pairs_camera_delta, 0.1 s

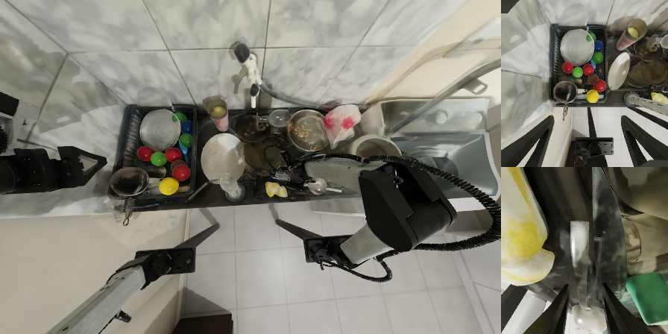R 209 71 678, 14 32 94, 24 -93 28, 43. L -360 -9 288, -5 -21 98, 100 -5 4, 94. Camera 666, 3 -27 -96

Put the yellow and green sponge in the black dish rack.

R: position x=+0 y=+0 z=+0 rotation rx=-0.1 ry=+0.1 rz=+0.0 grip=+1 | L: position x=+0 y=+0 z=+0 grip=+1
